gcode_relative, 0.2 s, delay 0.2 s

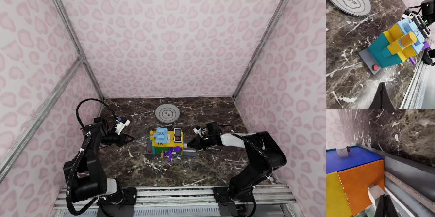R 266 -103 51, 7 82 -57, -7 -56 -82, 0. L 252 233 167, 24 -78 -57, -58 -59 56, 0. Camera -140 64 874, 66 -1 -75, -2 -100 0

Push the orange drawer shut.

T1 G91 G1 X0.1 Y0.0 Z0.0
